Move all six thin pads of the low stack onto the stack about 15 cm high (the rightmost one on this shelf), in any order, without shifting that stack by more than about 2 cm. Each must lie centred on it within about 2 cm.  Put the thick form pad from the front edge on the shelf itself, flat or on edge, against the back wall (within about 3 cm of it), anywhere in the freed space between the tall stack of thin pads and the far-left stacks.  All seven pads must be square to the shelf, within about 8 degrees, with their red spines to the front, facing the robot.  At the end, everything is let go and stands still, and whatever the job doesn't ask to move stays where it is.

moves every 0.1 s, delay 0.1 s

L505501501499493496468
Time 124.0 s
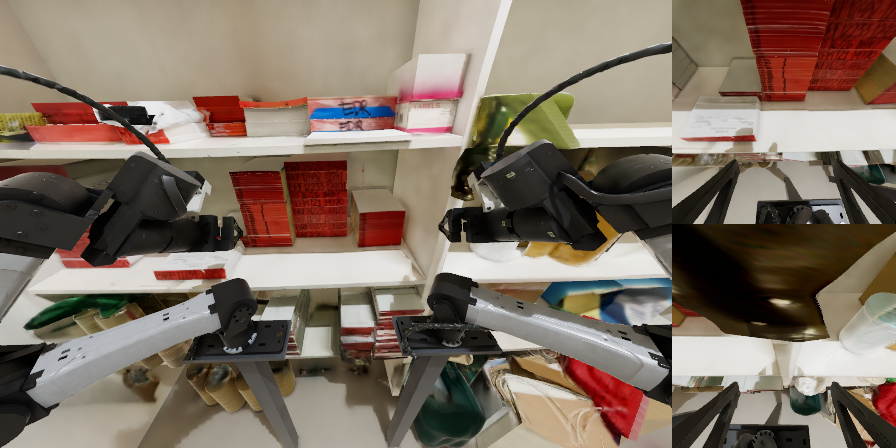C530 R569555342499555583600497503093 L433555339501554584600499500093

L511502503497486493468
L514503508496482490484
L518503515496484489500
L518503524497489488500
L514503528499489488500
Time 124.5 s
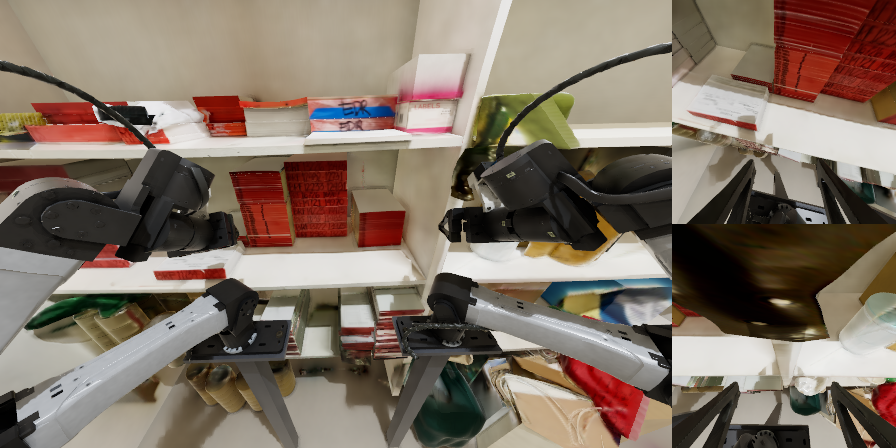C530 R569555342499555583600497503093 L434557340485559579596491525062

L506504532499489487500
L496504533500486485500
L486503535502488484500
L493502541505501484500
L489502540506504484500
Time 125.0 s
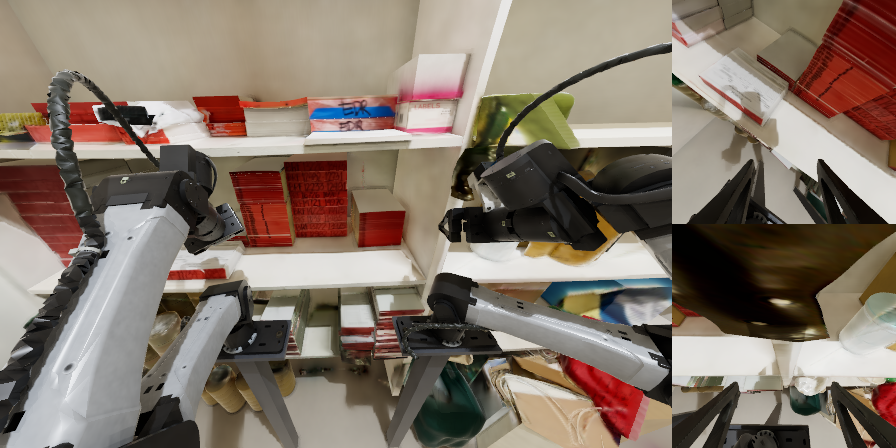C530 R569555342499555583600497503093 L428562348471568567579478557062

L480501535507502485500
L482498527508502489500
L478498522509502489500
L474498518510501489500
L469500515509498489500
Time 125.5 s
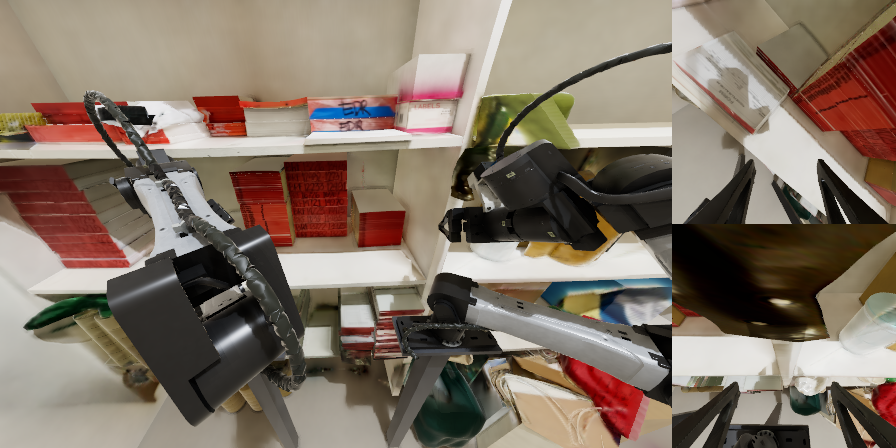C530 R569555342499555583600497503093 L416566357480572567566459564062

L467500513509499489500
L465498511510500490500
L460496508511498491500
L472490509510501496500
L472490508511502497500
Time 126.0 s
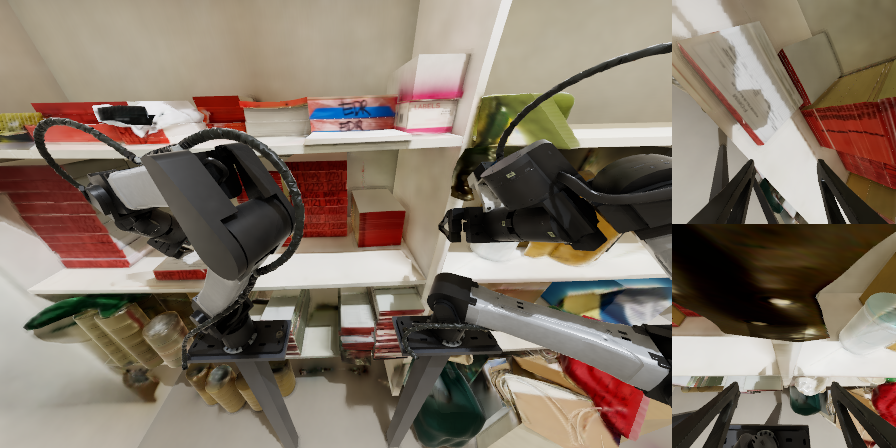C530 R569555342499555583600497503093 L401572357489573568548444568062

L469491505511501496500
L459496502511498493500
L468496503509499496500
L470500502509500495500
L468497500510499496500
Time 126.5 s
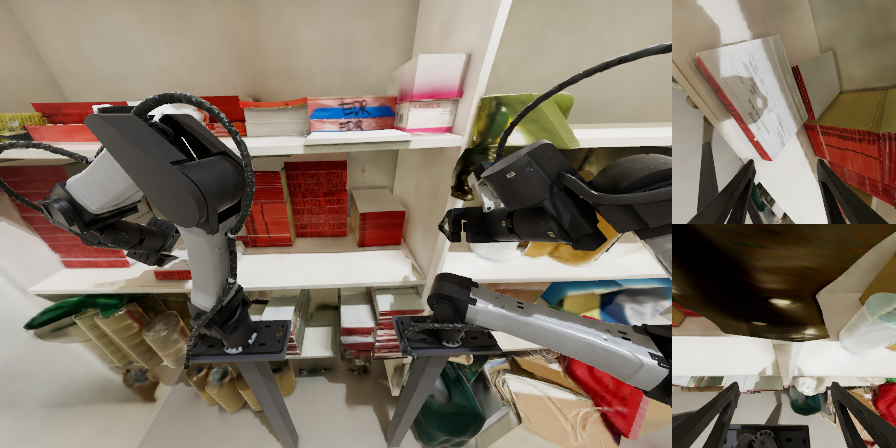C530 R569555342499555583600497503093 L390575356494569572537435566062

L459501498511498493500
L469501499509499495500
L471502499510499495500
L469502499510499495500
L461507496511497492500
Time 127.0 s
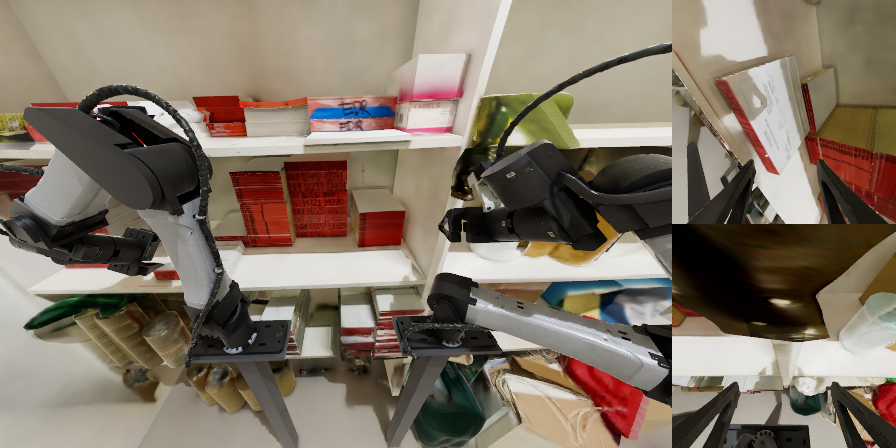C530 R569555342499555583600497503093 L376580354497564576526427563062

L470505498509498494500
L472506497510498494500
L470505497511497494500
L464509495511496492500
L472508496510497492500
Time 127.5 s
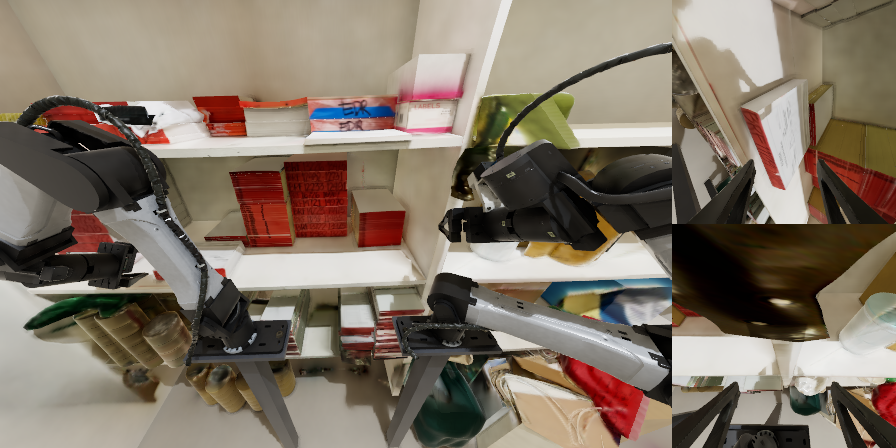C530 R569555342499555583600497503093 L364586351498559580515421559062

L477504498509497493500
L481500498509497494500
L482500498509497494500
L485501497508497493500
L489501498507497493500
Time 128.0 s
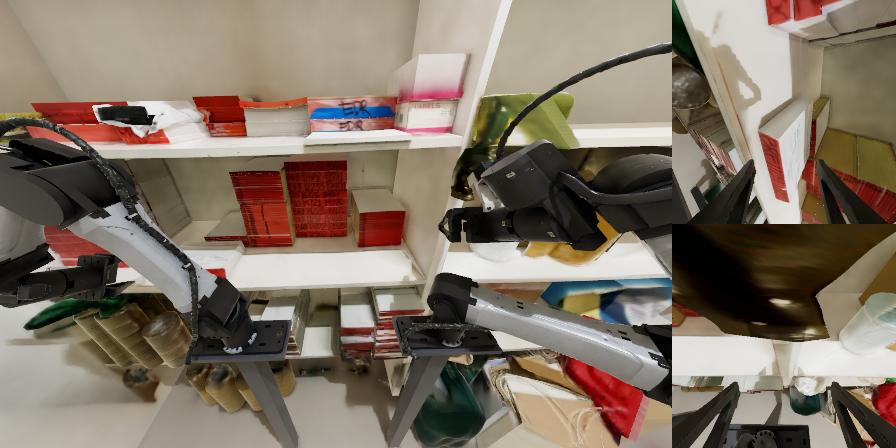C530 R569555342499555583600497503093 L353591349498555584508417555062

L492499499507498493500
L493498499507498493500
L493499499507498493500
L494499499506497493500
L494499499506497493500
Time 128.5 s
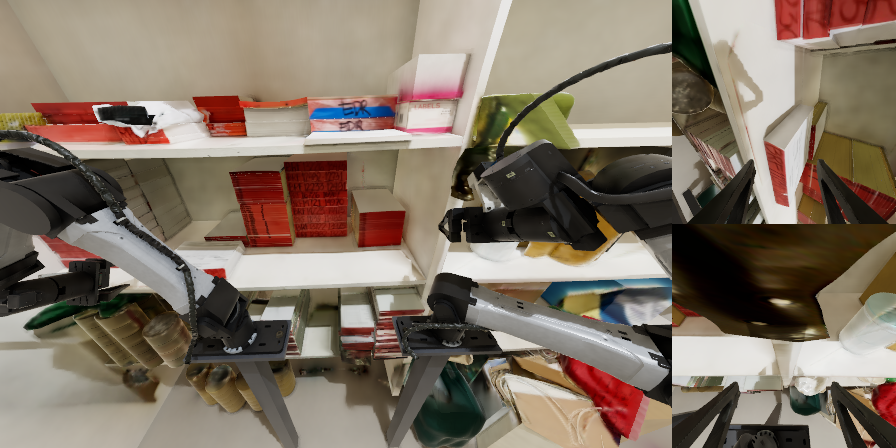C530 R569555342499555583600497503093 L349593348498552585504415552062

L496498499506498494500
L497497500505498495500
L500497500505499495500
L501496500505499495500
L501496500505499495500
